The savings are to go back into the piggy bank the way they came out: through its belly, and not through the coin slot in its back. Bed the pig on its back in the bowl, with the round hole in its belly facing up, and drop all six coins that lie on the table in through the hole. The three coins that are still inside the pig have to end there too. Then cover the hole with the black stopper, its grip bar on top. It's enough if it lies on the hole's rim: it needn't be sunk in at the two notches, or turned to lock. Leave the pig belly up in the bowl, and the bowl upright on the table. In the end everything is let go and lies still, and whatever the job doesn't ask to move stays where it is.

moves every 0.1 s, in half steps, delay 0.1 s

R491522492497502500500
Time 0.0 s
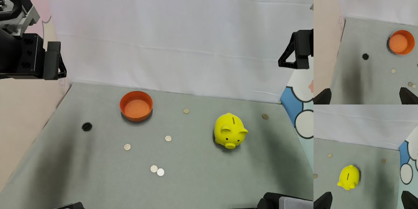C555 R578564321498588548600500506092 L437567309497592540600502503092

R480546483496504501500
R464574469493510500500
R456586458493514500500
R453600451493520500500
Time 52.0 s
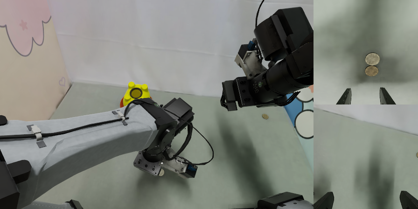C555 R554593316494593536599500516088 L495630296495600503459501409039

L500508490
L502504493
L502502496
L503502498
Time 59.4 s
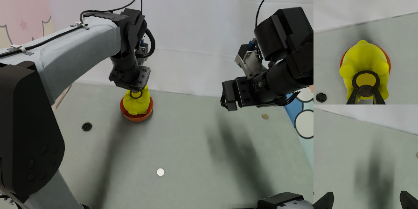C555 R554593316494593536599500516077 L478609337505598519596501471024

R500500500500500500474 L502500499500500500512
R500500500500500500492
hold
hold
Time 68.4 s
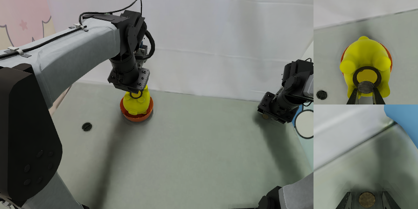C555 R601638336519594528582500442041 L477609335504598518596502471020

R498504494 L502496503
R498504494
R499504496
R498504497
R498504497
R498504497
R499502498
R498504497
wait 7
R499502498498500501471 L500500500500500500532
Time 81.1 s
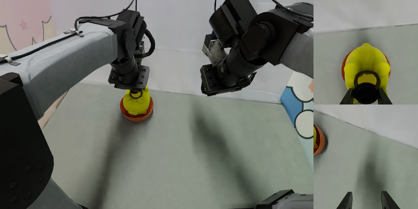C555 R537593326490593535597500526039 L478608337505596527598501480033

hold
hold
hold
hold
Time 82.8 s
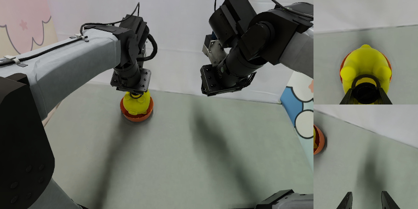C555 R537593326491593534597500525039 L479611337503596529598502481033

L499510498
L500506500
L500506500
L498504501
L500506500
L500504500
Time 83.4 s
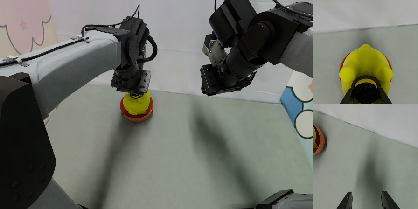C555 R537593326491593534597500525039 L479612337503596528598503481033

hold
hold
hold
L500500500500500500519
L500500500500500500519
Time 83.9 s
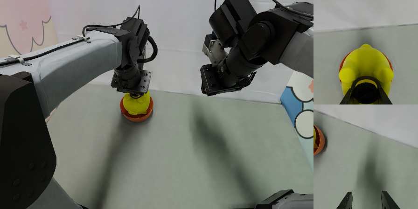C555 R537593326491593534597500525039 L479612337503596528598503481036

L500500500500500500512
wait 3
L499480496
L500462493
L498436487
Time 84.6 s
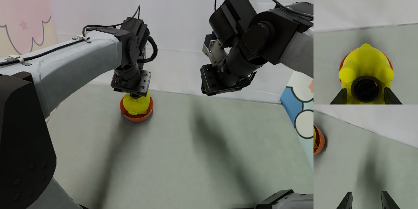C555 R537593326491593534597500525039 L478612336502596526598503481050

L502406493508500497500
L502400496512500496500
L503402498516500495500
L501420502516500495500
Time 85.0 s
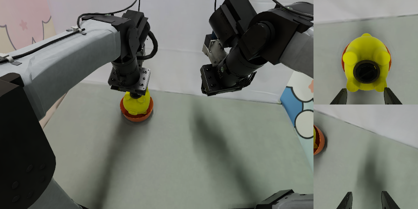C555 R537593326491593534597500525039 L478606333501598522598504481050

L501436504514500495500
L501450504512500496500
L501454504510500497500
L501454504512500496500
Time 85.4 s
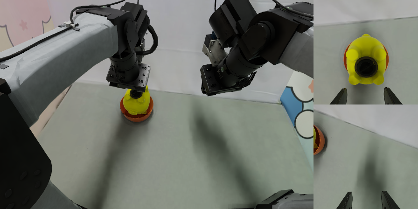C555 R537593326491593534597500525039 L478603332501597523598503481050

L501454504512500496500
L501462504510500497500
L500472503508500497500
L500488500
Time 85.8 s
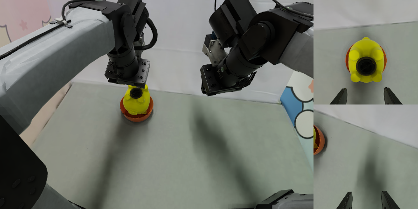C555 R537593326491593534597500525039 L478598333503596528598503481050

hold
hold
hold
hold
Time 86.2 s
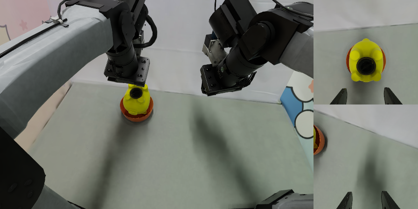C555 R537593326491593534597500525039 L478597333503596529598503481050

hold
hold
hold
hold
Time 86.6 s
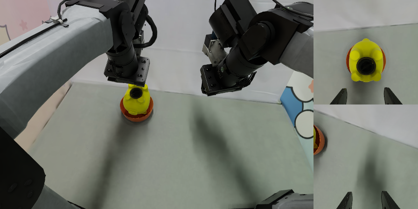C555 R537593326491593534597500525039 L478597333503596529598503481050

hold
hold
hold
hold
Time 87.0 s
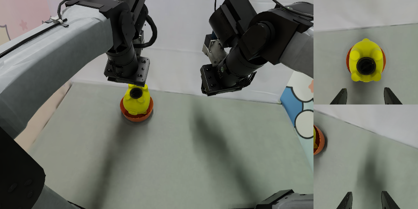C555 R537593326491593534597500525039 L478597333503596529598503481050

hold
hold
hold
hold
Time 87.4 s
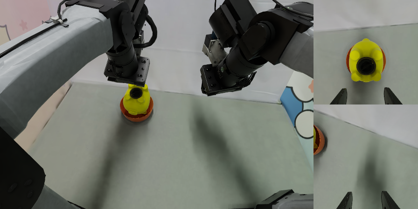C555 R537593326491593534597500525040 L478597333503596529598503481050

done
